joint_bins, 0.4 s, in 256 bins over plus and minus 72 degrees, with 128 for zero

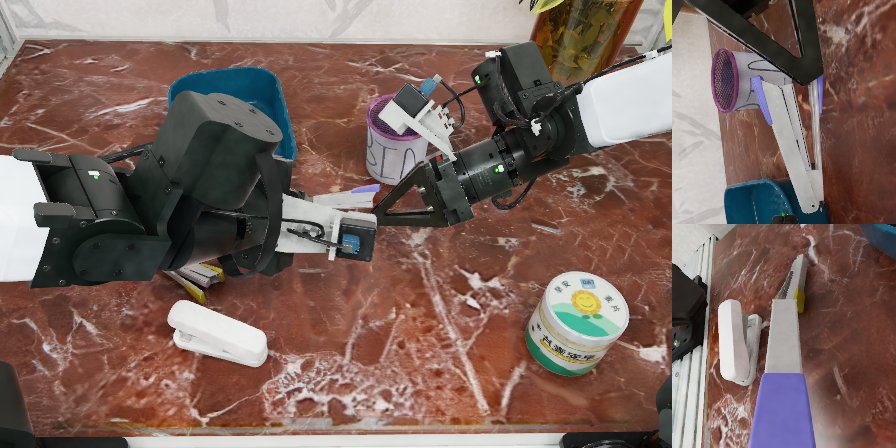R joints 23 96 47 -13 -59 -17, 243 -42 111, -12 89 -44, 79 -18 -59, 17. L joints -59 66 33 -4 -19 64, 223 44 151, 67 -48 -56, -57 14 -81, 0. Camera -164 24 571, 65 -2 -76, -1 -100 2

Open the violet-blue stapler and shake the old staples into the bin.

128 128 128 128 128 128 0 128 128 128 128 128 128 0
